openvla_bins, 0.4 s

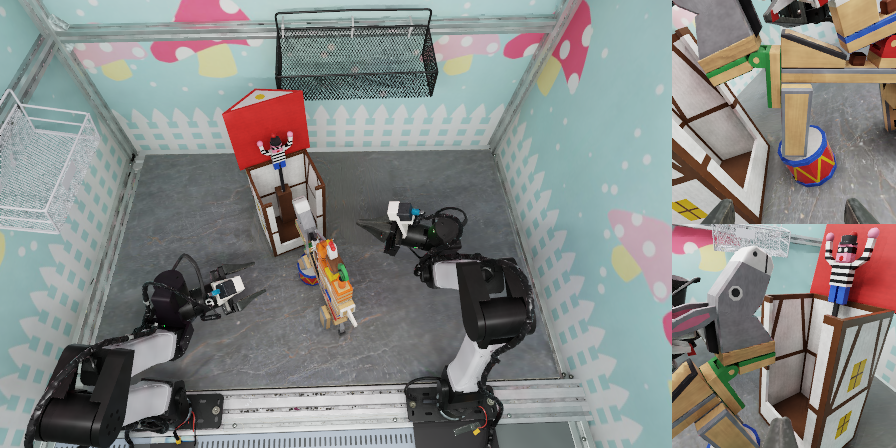R 61 -2 906, -97 -23 3, 22 -88 41, 0. L -184 125 913, 87 -33 37, 38 92 -7, 61. Camera 986, 2 -51 -86

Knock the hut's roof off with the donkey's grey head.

done
